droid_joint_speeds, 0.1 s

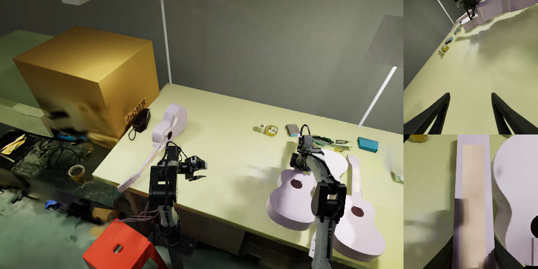R joints 16 135 121 -50 7 15, 550 -165 97, 46 1 -89, -2 -100 -2, 41. L joints 22 86 42 -14 58 85, 337 282 117, 58 -68 -45, -80 -37 -47, 71. Camera -387 12 1136, 66 25 -71, 36 -93 0

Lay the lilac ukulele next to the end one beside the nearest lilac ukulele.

[-0.05, -0.04, -0.37, 0.32, -0.06, -0.09, 1.00, 0.53, 0.21, 0.36, -0.39, -0.15, -0.24, 0.25]
